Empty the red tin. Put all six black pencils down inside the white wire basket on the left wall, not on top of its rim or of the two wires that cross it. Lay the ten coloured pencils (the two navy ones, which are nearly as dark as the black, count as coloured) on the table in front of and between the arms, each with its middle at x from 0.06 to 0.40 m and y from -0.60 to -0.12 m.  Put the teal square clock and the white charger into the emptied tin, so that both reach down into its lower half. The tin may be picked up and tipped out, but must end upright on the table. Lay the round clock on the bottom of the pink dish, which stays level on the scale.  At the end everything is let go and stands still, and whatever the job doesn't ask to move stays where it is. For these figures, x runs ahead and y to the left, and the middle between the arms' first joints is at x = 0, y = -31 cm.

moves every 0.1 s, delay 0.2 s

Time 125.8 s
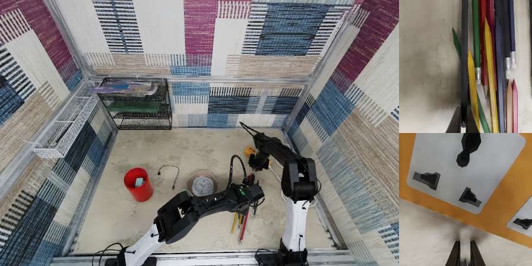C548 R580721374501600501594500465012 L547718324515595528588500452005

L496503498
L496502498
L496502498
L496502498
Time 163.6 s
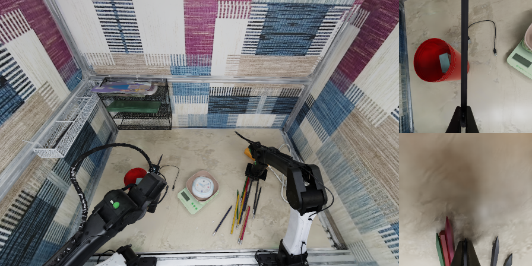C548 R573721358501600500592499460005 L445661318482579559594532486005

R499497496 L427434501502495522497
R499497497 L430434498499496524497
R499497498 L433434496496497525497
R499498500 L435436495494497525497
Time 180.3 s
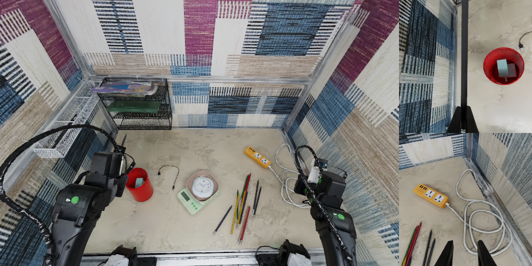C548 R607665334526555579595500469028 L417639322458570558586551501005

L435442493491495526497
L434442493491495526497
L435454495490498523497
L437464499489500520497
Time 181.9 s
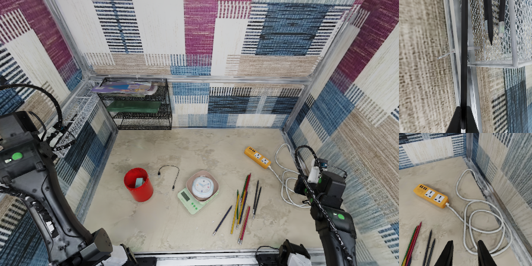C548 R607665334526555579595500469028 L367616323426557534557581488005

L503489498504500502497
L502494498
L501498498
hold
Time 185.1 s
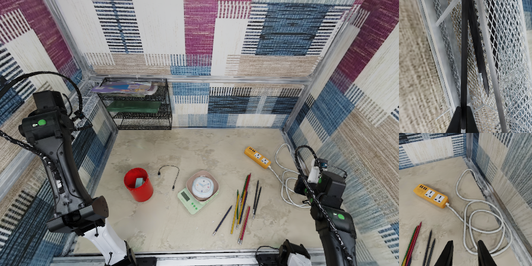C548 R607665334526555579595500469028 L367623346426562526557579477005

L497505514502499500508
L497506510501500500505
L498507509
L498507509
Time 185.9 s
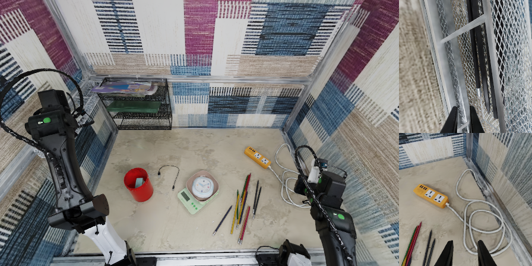C548 R607665334526555579595500469028 L366624350426561528557580481013

L538471480518500504500
L560464466521500502500
L575475461521501496500
L575493458519500491500
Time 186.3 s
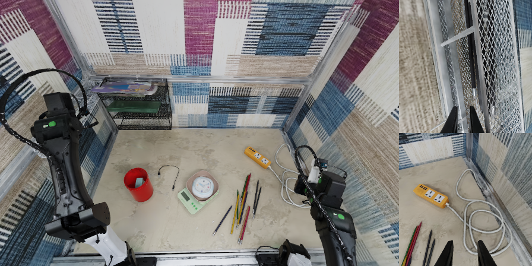C548 R607665334526555579595500469028 L376621348425556536555582487012

L566524459512500483500
L560546462507502478500
L557559464504504475500
L559561466505506473500
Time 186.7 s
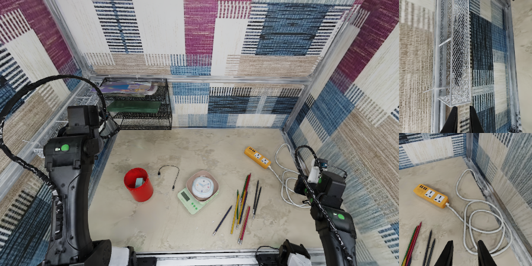C548 R607665334526555579595500469028 L404624336438558552567574497012

L563557468506508472500
L565554470506508472500
L567551474506507473500
L568549478504506474500
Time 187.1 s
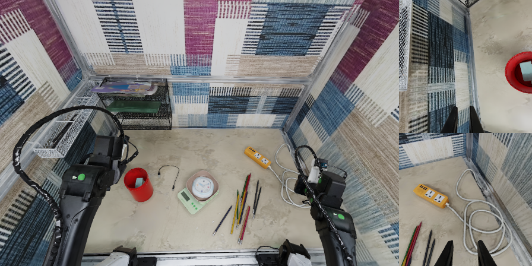C548 R607665334526555579595500469028 L422641327458569559581558490012

L570546480502504476500
L570543482501502478500
L571538484499500481500
L569535486498497484500
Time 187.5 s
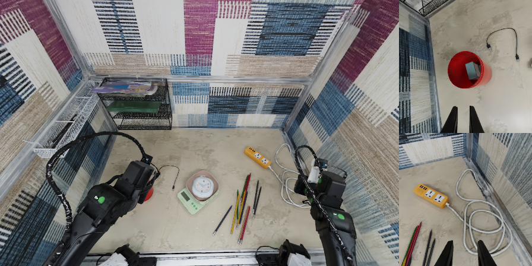C548 R607665334526555579595500469028 L448657320485575564590538477012

L569532490497496488500
L569532492496496490500
L570530493496497491500
L571527493496499490500
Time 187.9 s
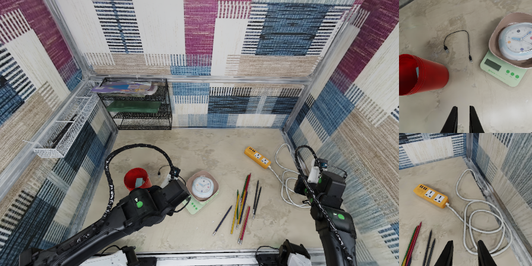C548 R607665334526555579595500469028 L475669315498581559592525469012

L575524493495501489500
L579521493494502488500
L582521492494503489500
L582523490493505489500
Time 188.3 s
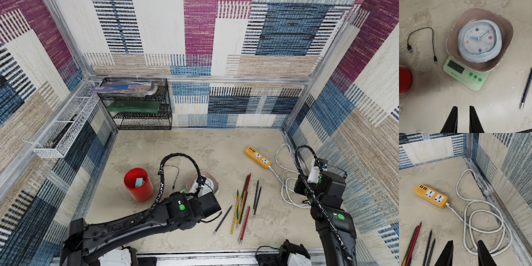C548 R607665334526555579595500469028 L499681313505584554593516466012

L582524489493505490500
L581525490492506490500
L582525490492506491500
L581526490492507492500
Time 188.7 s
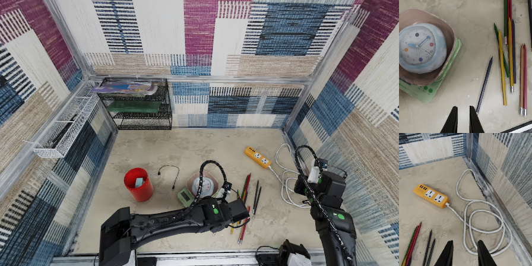C548 R607665334526555579595500469028 L530691309518587547591503459012

L573530494491506495500
L564534497490505498500
L548536502490503502507
L535536504490502505507
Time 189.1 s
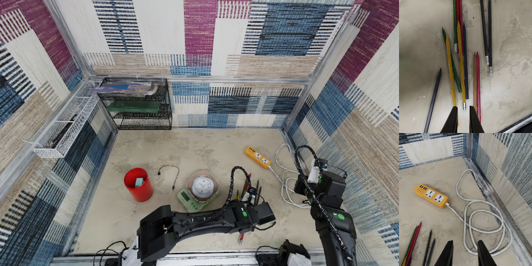C548 R607665334526555579595500469028 L554700308526588539589494455012

L517530503491501507506
L505524504492500508500
L494516503494500508500
L490510502496500507500
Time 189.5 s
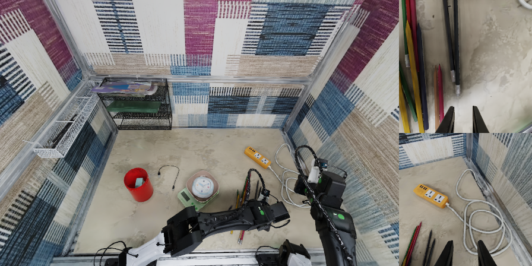C548 R607665334526555579595500469028 L567710309528591532588489454020

L487508501497500507500
L487507501498500507500
L488506501498500506500
L489506502498500506500
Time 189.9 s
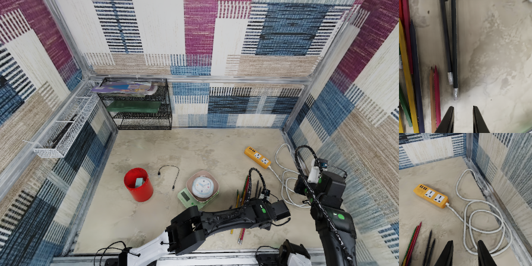C548 R607665334526555579595500469028 L567711309527592530588489454020

L490507502499500505500
L493506502499500504500
L496503500
L498502499
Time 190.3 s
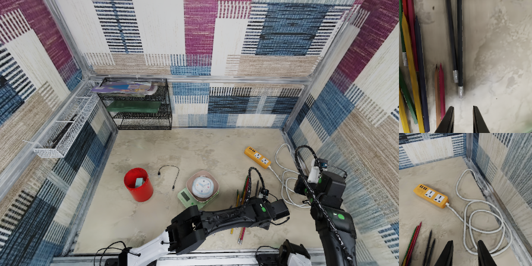C548 R607665334526555579595500469028 L565712310523593529589492455020

hold
L501499499
L502498500
L502498500
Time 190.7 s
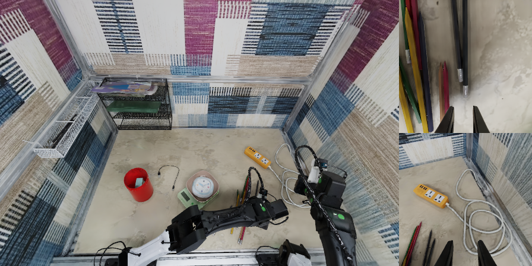C548 R607665334526555579595500469028 L564712310521593529589493455020

L502499500
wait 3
L505508503501499499500
L509516507501498499500
L509521507
L507521507
L503517505
L502514505
L500511505
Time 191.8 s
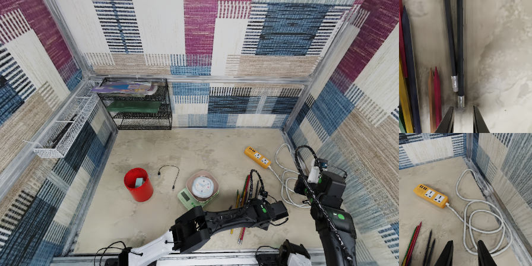C548 R607665334526555579595500469028 L567718310522593529589493455020

L497511504
L497508504
L496508504
L496507503
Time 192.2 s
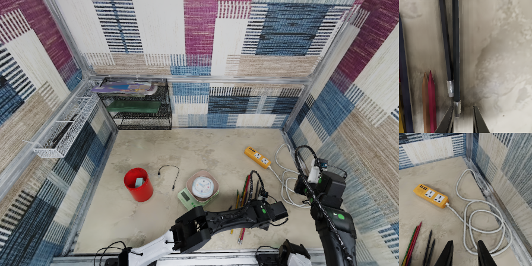C548 R607665334526555579595500469028 L568719310523593529589492455020

L496507503
L496506503500498502480
L496505502500498502480
L498503502500498501494
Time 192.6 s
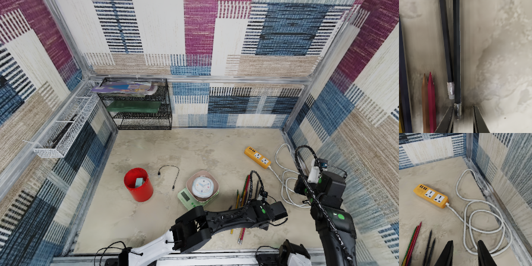C548 R607665334526555579595500469028 L567721311522593529589492455007

L498502501
L498502501
L498502501
L498502501
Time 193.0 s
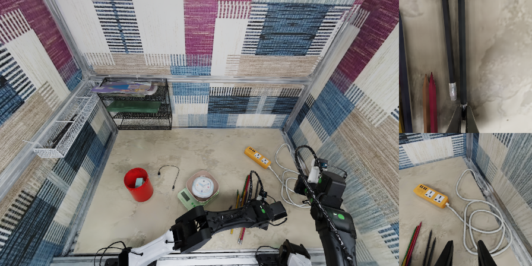C548 R607665334526555579595500469028 L567721311522593529590492456005

L498502501
L498502501
L498502500
L498502500
